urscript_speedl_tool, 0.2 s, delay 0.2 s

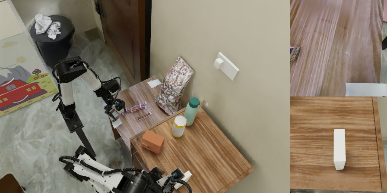R 94 884 179, 59 70 40, 55 0 -83, 94. L -151 1225 652, 50 70 -51, -73 4 -68, 76. Camera 1285, 0 84 54, 100 0 0

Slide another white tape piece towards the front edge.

speedl(in_tool([0.000, 0.000, 0.000, 0.00, 0.00, 0.00]), a=5) # right
rq_move(0) # right
speedl(in_tool([0.015, -0.140, -0.013, 0.48, -0.01, -0.52]), a=5) # left
rq_move(47) # left
